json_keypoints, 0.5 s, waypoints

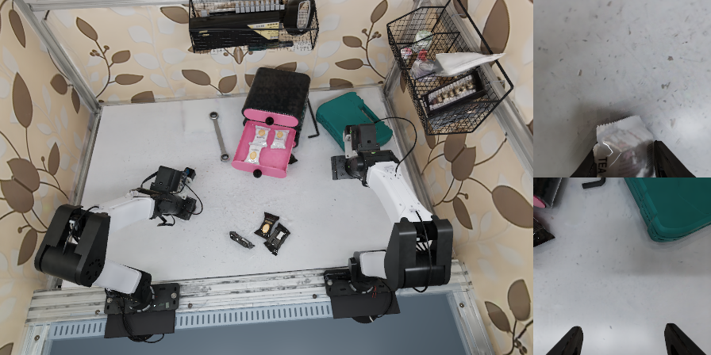R 305 -305 130, 49 0 -87, 0 -100 0, 64. L 272 197 18, 36 -18 -92, -45 -89 0, 39. Camera -193 -37 969, 50 -3 -87, -8 -100 -1
{"right": {"points": [246.7, -304.8, 234.3, 305.1, -263.0, 129.4, 305.1, -347.1, 129.6]}, "left": {"points": [229.3, 218.2, 128.0, 258.6, 170.7, 17.8, 285.3, 223.4, 18.0]}}

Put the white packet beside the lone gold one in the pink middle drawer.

{"right": {"points": [246.7, -304.8, 234.3, 305.1, -262.8, 129.4, 305.1, -347.4, 129.6]}, "left": {"points": [240.2, 213.7, 184.7, 277.0, 162.2, 78.9, 303.1, 211.8, 78.7]}}
